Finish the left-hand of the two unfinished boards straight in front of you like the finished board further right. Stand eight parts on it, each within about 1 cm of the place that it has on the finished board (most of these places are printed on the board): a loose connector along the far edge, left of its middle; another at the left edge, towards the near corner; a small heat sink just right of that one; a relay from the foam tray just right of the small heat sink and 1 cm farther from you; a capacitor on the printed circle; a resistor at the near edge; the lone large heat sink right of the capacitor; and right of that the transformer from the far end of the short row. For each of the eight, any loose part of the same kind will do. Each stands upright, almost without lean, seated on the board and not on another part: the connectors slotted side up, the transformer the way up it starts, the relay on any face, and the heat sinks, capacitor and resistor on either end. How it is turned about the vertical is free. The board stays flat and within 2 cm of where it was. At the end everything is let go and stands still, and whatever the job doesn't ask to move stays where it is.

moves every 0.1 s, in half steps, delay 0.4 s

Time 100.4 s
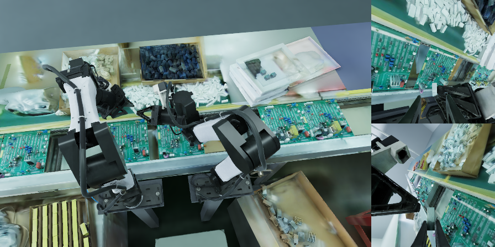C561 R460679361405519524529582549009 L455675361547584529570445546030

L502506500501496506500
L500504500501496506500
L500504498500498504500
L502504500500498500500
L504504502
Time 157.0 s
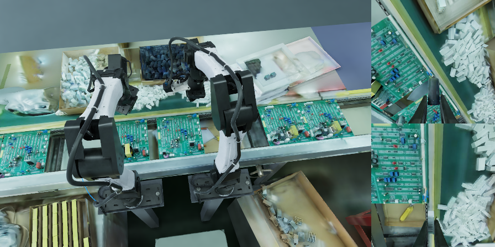C561 R503695383487599500486499599006 L449689370500596529534473590015

R356520478495514495494 L473496424492470451490
R358520478497514496494 L470496434495474457490
R365522481497514496494 L472498448498480466490
R373522482497512496494 L475500461500482472490
R387522486496512498494 L480520469502492486490
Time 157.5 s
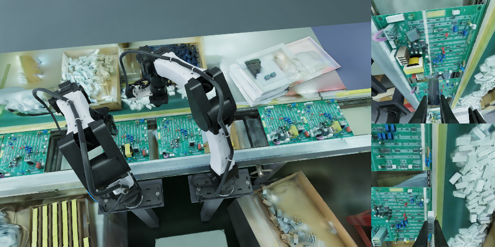C561 R471695377487599499486499599006 L439691345531594516488487599015

R397520489498510498494 L480538467502500498490
R414526493498508498494 L496542483504502499490
R424530495498508498494 L506538497504502497490
R448558496497506496494 L508524503
R464580496497506494494 L508514503
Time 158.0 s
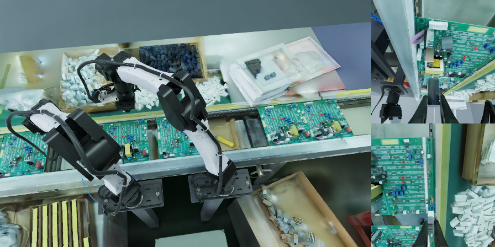C561 R443696371487599499488500599006 L433695334548587516471499596015

R480586496497504492494 L506504503
R493584493495504491494 L504500502
R501574492495504489494 L502496502
R503566492495502489494 L502496502
R503554494495502491494 L502496502
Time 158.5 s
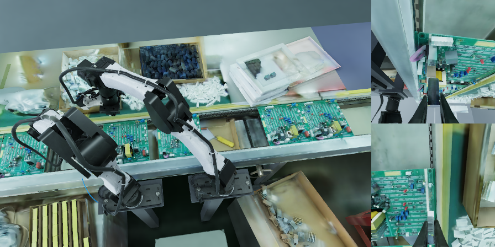C561 R430700369486599499490500599006 L433702333548586516471498596015

R503548494495502491494 L502496502
R503542494497502492494 L502496502
R503542494497502492494 L502496502
R503542494497500494494 L502496502
R503540494497500494494
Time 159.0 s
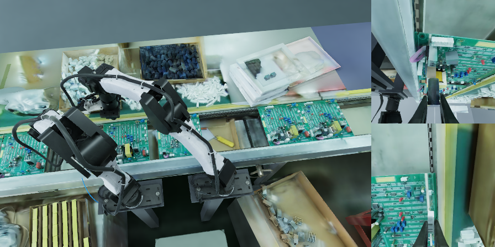C561 R430706369487599499491500600006 L433702333548586516471498596015

R504538497495500493494
R502534496497500494494
R502534496497500494494
R502534498497500494494
R502534496497500494494
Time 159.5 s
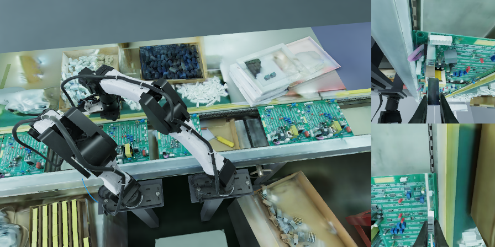C561 R430707369488599499491500600006 L433702333549585517471497596015

R502534496497500494494
R502534496497500494494
R502534496497500494494
R502534496497500494494
R502530496497500494494
R500522498
R498508500
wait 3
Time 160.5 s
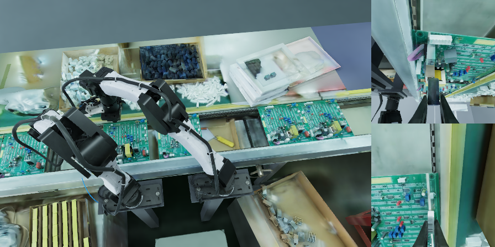C561 R430711368490599497491502600006 L433702333549585518471497596015

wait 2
R498498502
R498496502
hold
R500494504 L498504498
R501492508502500502494 L497506496
R502490512501500504494 L497510494
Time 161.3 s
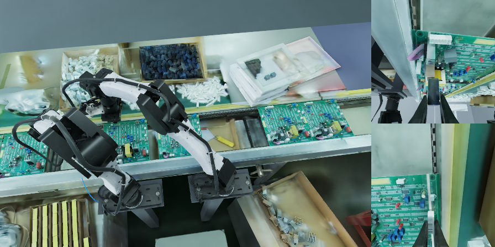C561 R430712368491600497491502600006 L433702333549586518471497596015

R508490515503500504494 L495514491
R507494511 L495512495
R507500505500500500494 L494510497
R508500501 L498510500
R508502501 L498510502
R508504501 L500508502
R508504501 L498508502
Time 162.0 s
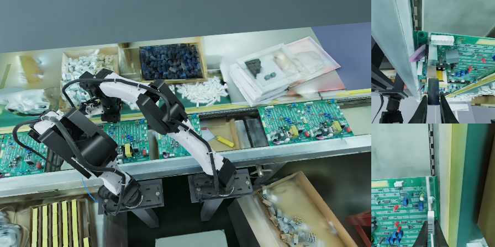C561 R430712369490599498491501600006 L434702333549585518472496596015

R508500501 L498508502
R506500501 L498508500
R508498501 L498506500
R506496503 L498506500
R506496503 L498506502
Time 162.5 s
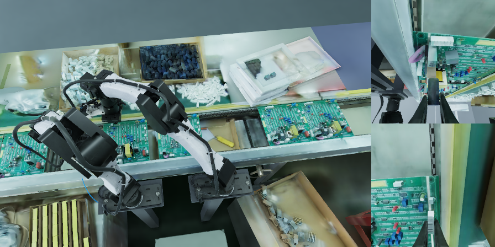C561 R430713368490599498491501600006 L434702333549585518472496596015

R506496503 L498506502
R506496503 L498506502
R506496503 L498506500
R506496503 L496506500
R506496503 L498506500
R506496503 L498506500
R504494502 L498506500
R501490504 L498506500
R501488504 L498506500
R501488504 L498506500
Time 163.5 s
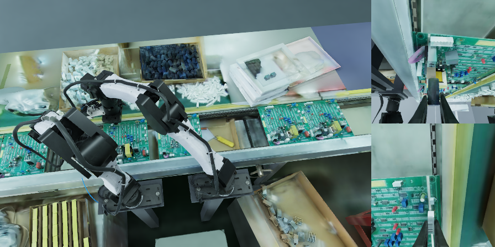C561 R430714368491600497491502600006 L434703333549585518472496596015

R501488504 L500506500
R501486506 L500504498
R501486506 L502504498
R500486504
R500486504
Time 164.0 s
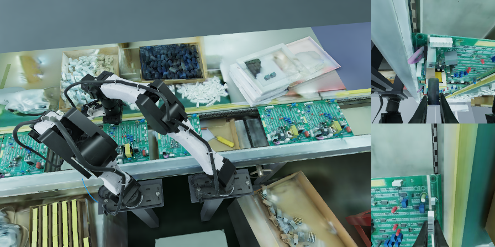C561 R431715368491600497491502600006 L433703333548586518472496596015

R500486504
R500486504
R500486504
R498486502
R498486502
R498486504
R500486504
R498486504 L498506500
R498486504 L498510500
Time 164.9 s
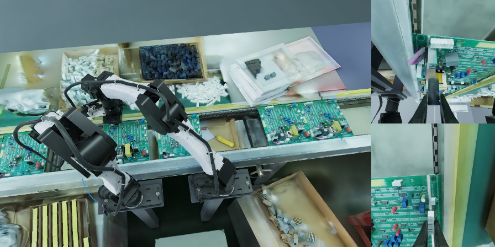C561 R431715368491600497491502600006 L434703333549585518471497596015

R498486504 L500514498
R498486504 L502516498
R498486504 L502512498
R498486502 L500512498
R498486502 L500512500
R498488502 L500510498
R498488502 L500512498
R498490502 L500514500
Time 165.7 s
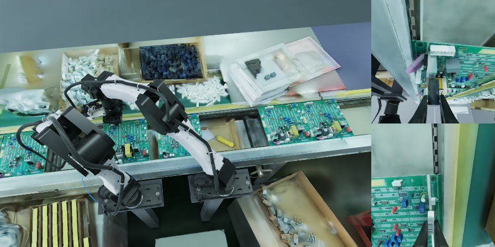C561 R431715368491600497491502600006 L433706333549585518471497596015

R498490502 L500512498
R498490502 L500512498
R498490502 L500512498
R498490502 L502510498
R500492502 L502510498
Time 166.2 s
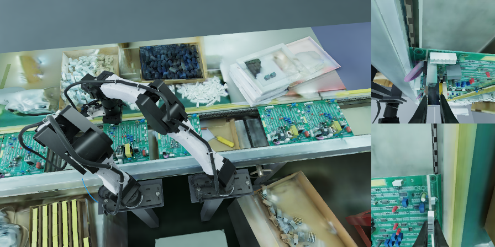C561 R431715368491600497491502600006 L433709333549585518471496596015

R500496502 L500512500
L500508500
hold
hold
hold
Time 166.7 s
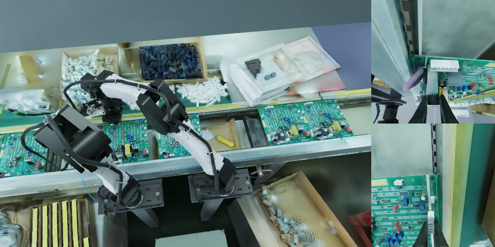C561 R430713368490599498491501600006 L434712333549585518471497596015

R502506502498500498494
R504512502
R504516502499500496494
R507522505
R507528505497500496494
R509534505495500493494
R511538505495502493494
R511544505495502491494
R512544503495502491494
R512550503493502491494
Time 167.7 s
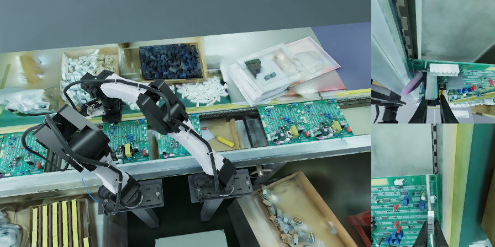C561 R431713368490600498490501600006 L433712333549585518471497596015

R512554503493502491494
R514560504493502491494
R512560501493500491494
R510552499495500491494
R511546495495500491494
R509540495495502493494
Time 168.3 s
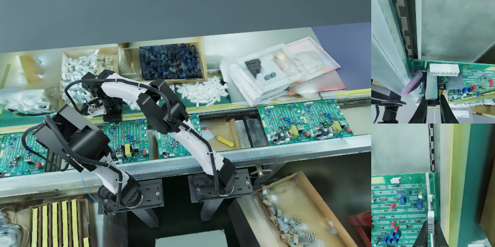C561 R431714369490600498491501600006 L433712333549585518471497596015

R507534493497502494494
R505530491497502496494
R503524490
R505520491
R505518495
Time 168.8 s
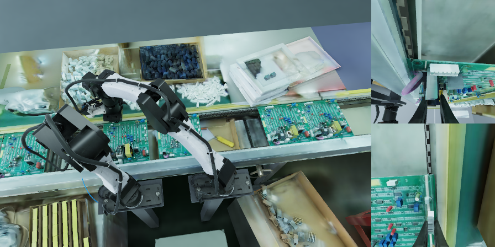C561 R430714370489599499490500600006 L433712333549585518471497596015

R505518495
R505518495
R505518495
R505518495
R505518495
R505518495
R505518495
R504518497
R504518497
R505518495
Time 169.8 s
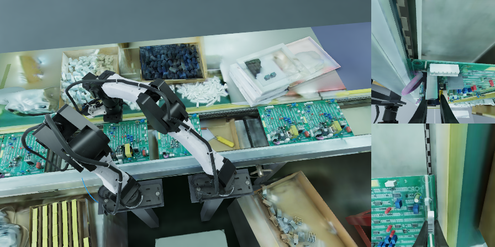C561 R430715370489599498491501600006 L433712333549585518471497596015

R504518497
R504518497
R504518497
R504518497
R504518497
R504518497
R504518497
R504516497
R504516497
R502516496
R502516496
R502516496
R502516496
R502516496
R502516496
R502518496
R502518496
R502518496
R502516496
R502516496
R502514496
R502512498
R502512498
R502512498
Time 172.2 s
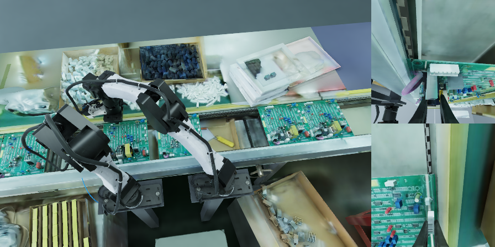C561 R431715370490599498492501600006 L433712333549585518471497596015

R502512498
R502512496
R502512498
R502510498
R500510498
R500508498
R500508498
R500506498
R500506498
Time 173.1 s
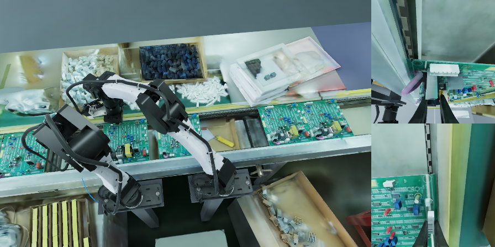C561 R431716370490600498492501600006 L433712333549585518471497596015

R500506498
R500506498
R500506498
R500504498
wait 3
R494496499502500502494
R490494501
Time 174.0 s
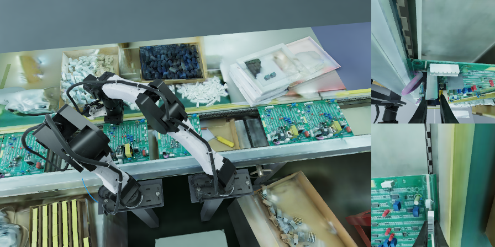C561 R431717369491600497492502600006 L433712333549585518471497596015

R488492500503498504494
R490496497502498502494
R495500493
R497502492
R499502492
R497496496
R495492495
R495492495
R495492495
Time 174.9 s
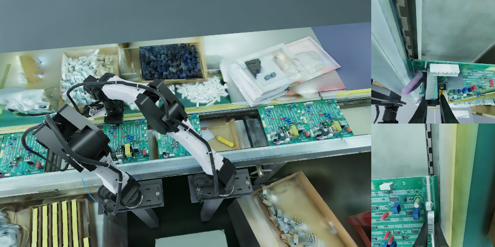C561 R431718369491600497492502600006 L433712333549585518471497596015

R495492495
R495492495
R496492498
R496492498
R496494498
R496492498
R496492498
R496494498
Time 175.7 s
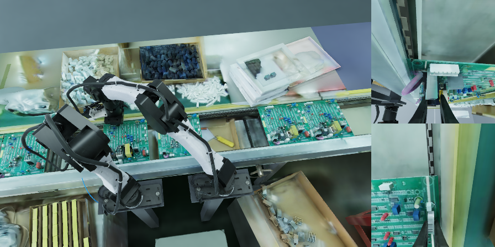C561 R431718369491600498492501600006 L433712333549585518471497596015

R496492498
R498494498
R498492498
R498492498
R498494498
R498494498
R498492498
R498492498
R498492498
R498494498
R498492498
R498494498
R498492498498500500514 L500500500500500500514
R498494498498500500508 L500500500500500500507
R496492498
R496492500
R496492501
R496492501
R496492501
R489454507503500508500 L494484503502500502500
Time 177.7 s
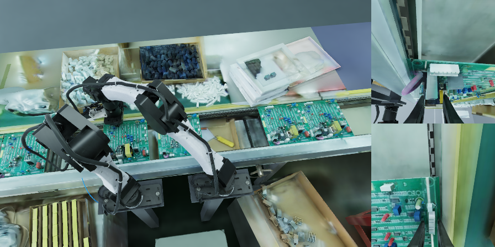C561 R431718369491600498491501600014 L433712333549585518471497596022

R480416512508500513500 L487466508505500505500
R478402511508500515500 L485452508505500507500
R480394512508500515500 L485444508507500509500
R494378513506500515500 L488430515505500509510
R504368513504500517500 L489416523505502511510
R543376507504506529500 L475434571502514529505
R576388501503512541500 L464458612498524546500
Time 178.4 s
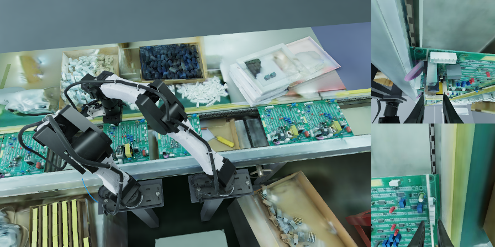C561 R431714369492600498491501600014 L433707333549585517471497596022

R623394497500516544500 L466472643493526554500
R639398497499518544500 L467480649491522553500
R640406491499516544500 L468484639487518553500
R631410480498510546500 L465484635489518553500
R614414474498506546500 L461484620492518551500
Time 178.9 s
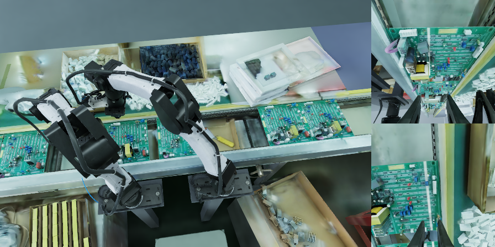C561 R439696367480598501495498600014 L431694347537592514486490598031

R615416482499506544500 L454486607492518549500
R602424487503506541500 L455492587490518547494
R591430485505502539500 L456498577492518545494
R573444483506500535500 L462518562496514536500
R562456486506500533500 L465532552497508526500
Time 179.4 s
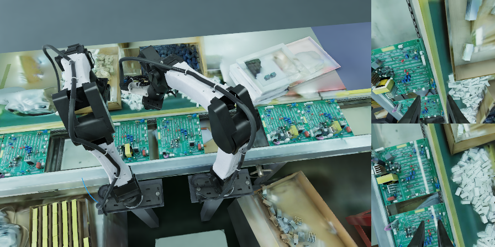C561 R469679367456589507513498599014 L428689377508599508509492599031

R535492490501498522500 L483552526495504511500
R515520496500496512500 L499566508494500501500
R497530496497494506500 L506556497494500497500
R495528495496496501500 L509550489492500497500
R494516497 L507534493494500497500
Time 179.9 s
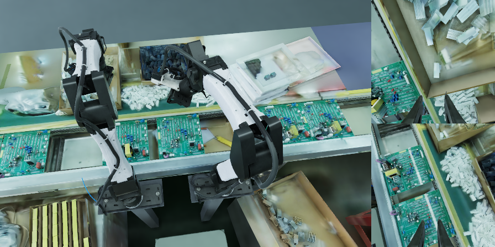C561 R488669366439578514522499597014 L423692392487599506519497598026

R498510498 L505526495
R496504500 L502522496
L502522496
L502522496
L502522496
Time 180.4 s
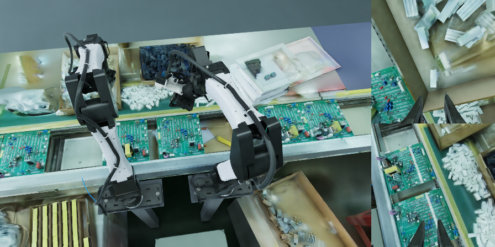C561 R488674366439578512521501598014 L424697393487599505520497598026

L502522496
L503520494
L502512496
L500504498
hold
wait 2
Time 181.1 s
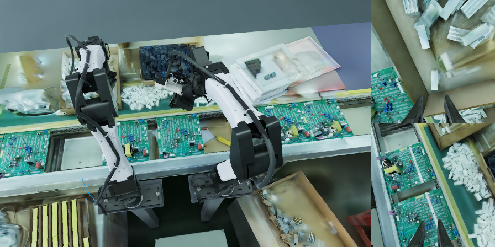C561 R488674366439578512521502598014 L424699392488599503520499598026

hold
hold
L502506502
L502510502
L502510502
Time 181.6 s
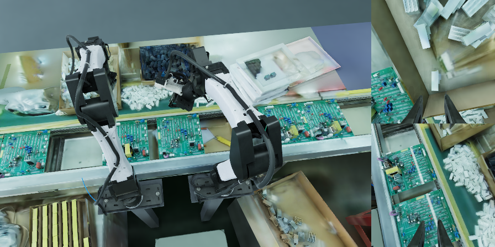C561 R488674366438578511520502598014 L424699392488599503520499598026

L504514500
L504516502
L504520502
L504520502
L504520500
L504520500
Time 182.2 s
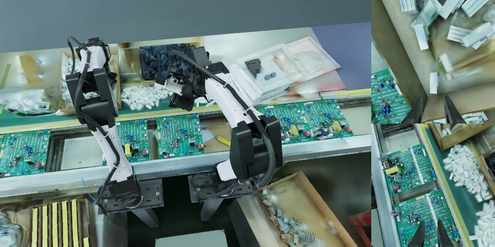C561 R488674366438578511520502598014 L424701393488599504520499598026

L504520500
L504514499
L502512498
L502510500
L502508500
